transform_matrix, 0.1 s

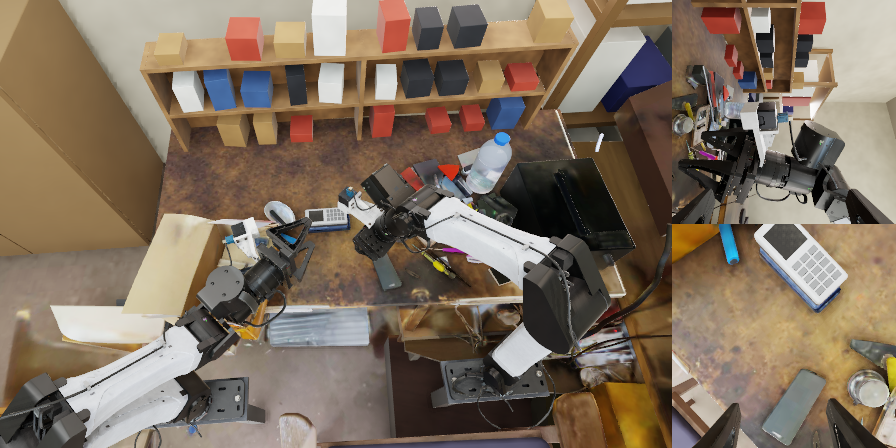R 296 -71 118, 22 32 -92, 74 -67 -6, 62. L 248 56 249, 70 -71 -1, 1 -1 100, 93. Camera -86 19 914, 47 -3 -88, -7 -100 -1
right matrix: 0.639 0.737 0.220 0.296 0.666 -0.673 0.322 -0.071 0.386 -0.059 -0.921 0.118; gripper: 0.062
left matrix: 0.713 0.005 0.701 0.248 0.701 -0.013 -0.713 0.056 0.005 1.000 -0.013 0.249; gripper: 0.093

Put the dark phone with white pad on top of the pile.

right matrix: 0.773 0.532 0.346 0.273 0.483 -0.847 0.224 -0.096 0.412 -0.006 -0.911 0.116
left matrix: 0.713 0.005 0.701 0.248 0.701 -0.013 -0.713 0.056 0.005 1.000 -0.012 0.249; gripper: 0.094
